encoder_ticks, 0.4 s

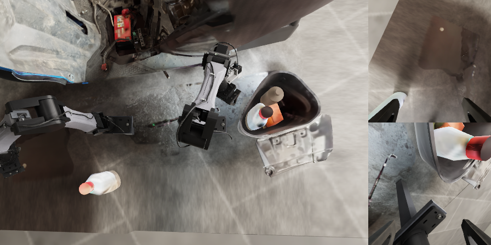R joints -17 68 43 -76 22 24, 101 -302 419, -29 -31 -91, -55 -72 42, 86. L joints 115 92 67 -38 1 -1, -164 560 442, -19 40 -90, 91 42 0, 84. Camera -122 -204 1362, 13 7 -99, 1 -100 -7
1855,2824,2541,1181,2303,2319,86,3354,3094,2807,1621,2056,2040,84

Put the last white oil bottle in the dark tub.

2228,2922,2547,1092,2157,2223,85,3354,3094,2807,1621,2056,2040,85
